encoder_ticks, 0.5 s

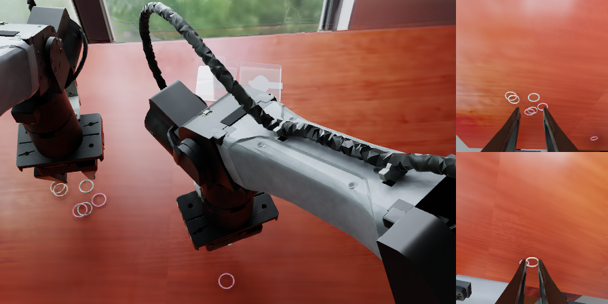R joints 42 109 77 -58 0 20, 257 3 42, 0 1 -100, 38 -93 -1, 20. L joints -4 110 78 -58 1 -12, 346 204 38, -1 -1 -100, 14 -99 1, 34. Camera -1 0 696, 50 0 -87, 0 -100 0
2525,3289,2925,1390,2043,2272,20,2002,3300,2931,1386,2054,1908,34

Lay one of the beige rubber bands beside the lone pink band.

2525,3289,2914,1396,2049,2276,16,1999,3300,2924,1398,2050,1906,35
